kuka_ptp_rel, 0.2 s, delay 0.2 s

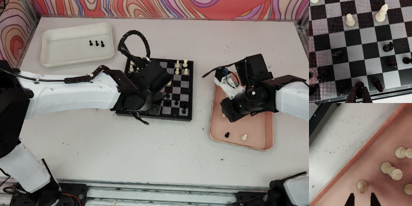R joints 20 78 41 -30 -4 -12, 271 -197 52, 35 20 -92, 53 -85 2, 19. L joints -51 95 57 -26 -18 -34, 279 47 67, 50 -12 -86, -21 -98 1, 7. Camera -126 1 708, 53 4 -85, 5 -100 -1

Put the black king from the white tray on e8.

R: PTP_REL {A1 0.03, A2 0.91, A3 -0.35, A4 0.92, A5 0.04, A6 0.30}
R: GRIP(18.4)
L: PTP_REL {A1 -0.01, A2 0.09, A3 -0.01, A4 0.01, A5 0.00, A6 0.00}
L: GRIP(0.0)
